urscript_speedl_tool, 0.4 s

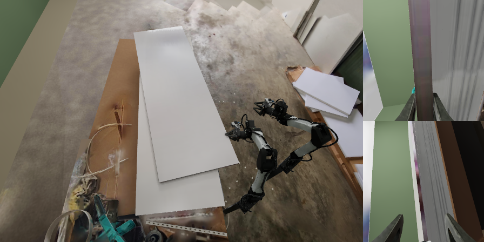R 586 1157 853, -80 21 56, 18 98 -11, 56. L 336 1194 614, -98 17 5, 17 99 -1, 22. Camera 1402, 0 85 52, 100 0 0

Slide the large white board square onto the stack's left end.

speedl(in_tool([0.000, 0.000, 0.000, 0.00, 0.00, 0.00]), a=5) # right
rq_move(102) # right
speedl(in_tool([-0.115, -0.012, 0.023, 0.13, -0.14, 0.20]), a=5) # left
rq_move(255) # left
